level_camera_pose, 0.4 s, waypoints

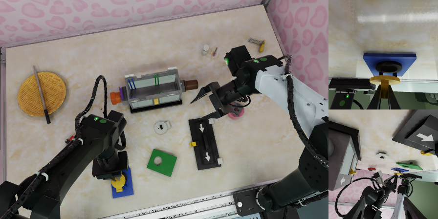R 112 647 186, -73 63 -27, 45 15 -88, 55. L -152 718 -23, 8 85 -51, 98 1 18, 9. Camera 767, 0 96 28, 100 0 0
R528662297427563473545515412055 L462680244508585449598501518009

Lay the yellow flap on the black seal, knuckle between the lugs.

R528662297427563473545515412054 L463680246510588453598498518000
